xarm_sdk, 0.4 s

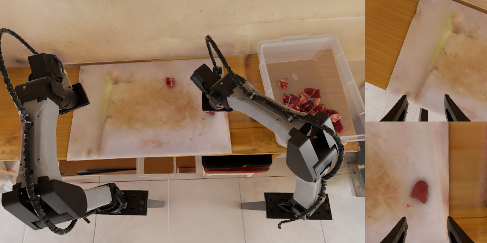R 340 -40 98, 28 -1 -96, 0 -100 1, 52. L 306 415 209, 33 19 -92, 42 -91 -3, 49. Camera -6 22 872, 34 7 -94, 2 -100 -7
right.set_servo_cartesian([340.0, -40.4, 98.0, 179.5, -16.4, 0.2])
right.set_gripper_position(477)
left.set_servo_cartesian([306.0, 415.0, 209.1, -178.2, -22.4, 24.3])
left.set_gripper_position(445)

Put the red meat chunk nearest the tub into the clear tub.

right.set_servo_cartesian([345.9, -40.4, 83.2, 179.0, -18.8, -2.9])
right.set_gripper_position(482)
left.set_servo_cartesian([312.5, 418.7, 210.0, -179.9, -23.6, 19.5])
left.set_gripper_position(453)
